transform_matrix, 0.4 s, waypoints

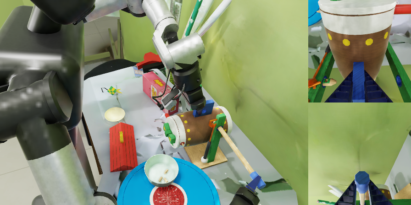R 531 -298 212, 83 55 0, 0 0 -100, 22. L 447 -2 224, 27 3 -96, -14 99 -1, 18. Camera 169 -611 851, 14 73 -67, 98 -19 0
right matrix: 0.553 -0.005 0.833 0.531 -0.833 0.005 0.553 -0.298 -0.007 -1.000 -0.001 0.212; gripper: 0.022
left matrix: -0.954 -0.142 0.265 0.447 -0.139 0.990 0.032 -0.002 -0.267 -0.006 -0.964 0.224; gripper: 0.018

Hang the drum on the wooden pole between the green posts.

right gripper: 0.000
left matrix: -0.947 -0.143 0.287 0.455 -0.139 0.990 0.034 0.000 -0.289 -0.008 -0.957 0.219; gripper: 0.000
